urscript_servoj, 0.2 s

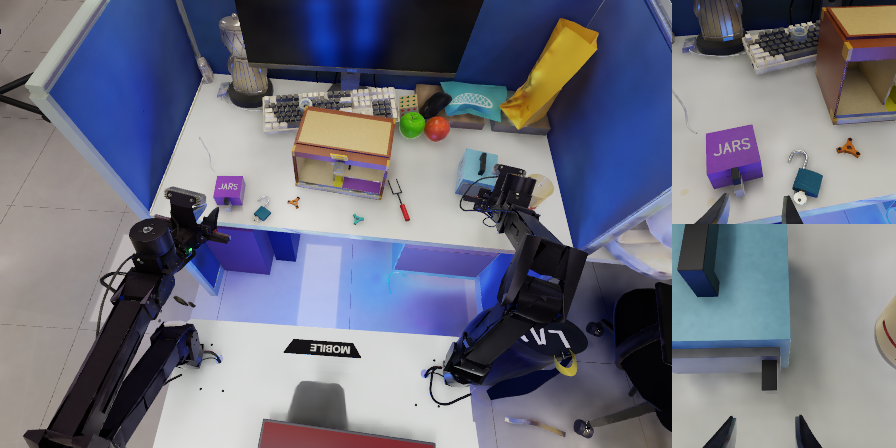R joints -16 99 57 -2 -5 -2, 442 -425 78, 69 -14 -71, -22 -98 -1, 26. L joints -2 37 26 -9 10 5, 288 274 200, 92 -20 -34, -21 -98 1, 27. Camera -118 -21 908, 48 1 -88, 6 -100 2
servoj([-0.2783, 1.7223, 0.9939, -0.0305, -0.0810, -0.0302]) # right
rq_move(179) # right
servoj([-0.0338, 0.6498, 0.4602, -0.1570, 0.1772, 0.0805]) # left
rq_move(175) # left

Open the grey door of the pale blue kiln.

servoj([-0.2752, 1.8235, 1.0328, 0.0353, -0.0791, -0.0275]) # right
rq_move(180) # right
rq_move(173) # left
